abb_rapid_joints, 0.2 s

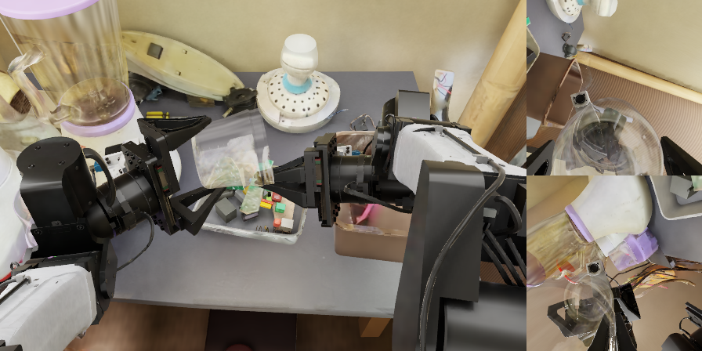R joints -11 93 57 -42 -75 44, 315 -31 187, 23 94 -25, -57 -8 -82, 7. L joints 7 71 24 37 57 -101, 325 37 220, 63 -77 -9, 30 14 94, 94. Camera -57 -20 665, 62 -2 -78, -3 -100 0
T_ROB_R: MoveAbsJ [-10.6,92.8,56.5,-42.2,-75.2,43.8], vmax, fine, tool0;
T_ROB_R: g_MoveTo 6.7;
T_ROB_L: MoveAbsJ [6.8,71.1,24.4,37.4,57.5,-101.0], vmax, fine, tool0;
T_ROB_L: g_MoveTo 93.8;

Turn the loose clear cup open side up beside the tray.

T_ROB_R: MoveAbsJ [-10.6,92.8,56.5,-42.1,-75.3,43.8], vmax, fine, tool0;
T_ROB_R: g_MoveTo 0.5;
T_ROB_L: MoveAbsJ [11.9,67.3,22.9,33.0,62.4,-98.4], vmax, fine, tool0;
T_ROB_L: g_MoveTo 94.6;
